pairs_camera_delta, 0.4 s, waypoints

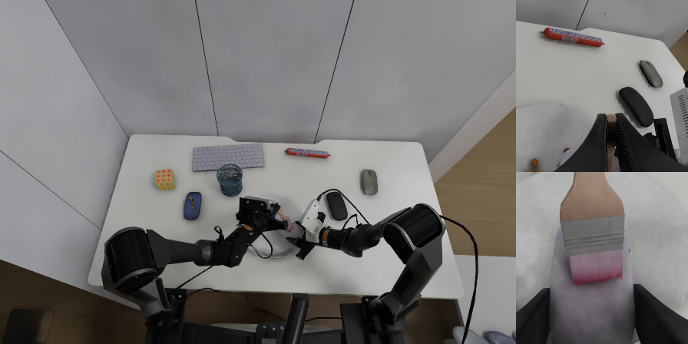R 119 196 1008, -63 3 77, 51 -74 44, 56. L 47 103 912, 55 -42 72, 81 8 -58, 5. Camera 1029, 0 -50 -86

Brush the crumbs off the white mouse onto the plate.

R: position x=+0 y=+0 z=+0 grip=-41 | L: position x=-41 y=-5 z=+13 rotation rx=-0.4 ry=-0.6 rz=+1.1 grip=-5
